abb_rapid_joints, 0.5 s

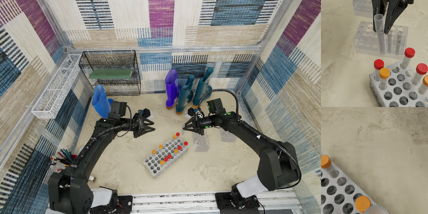R joints 16 88 65 -32 -53 -45, 312 -74 196, 10 86 -50, 99 -16 -7, 14. L joints -14 77 65 -38 53 46, 288 97 253, 19 -87 -46, -98 -19 -4, 29. Camera -107 58 887, 63 -1 -78, -3 -100 -1
T_ROB_R: MoveAbsJ [15.7,88.0,65.0,-31.6,-53.2,-44.9], vmax, fine, tool0;
T_ROB_R: g_MoveTo 14.1;
T_ROB_L: MoveAbsJ [-14.2,76.7,65.5,-37.8,52.8,46.1], vmax, fine, tool0;
T_ROB_L: g_MoveTo 28.7;

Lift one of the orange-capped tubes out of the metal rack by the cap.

T_ROB_R: MoveAbsJ [1.6,73.7,53.1,-26.2,-52.6,-41.0], vmax, fine, tool0;
T_ROB_R: g_MoveTo 10.5;
T_ROB_L: MoveAbsJ [-9.7,71.3,54.8,-42.3,54.8,53.9], vmax, fine, tool0;
T_ROB_L: g_MoveTo 28.8;
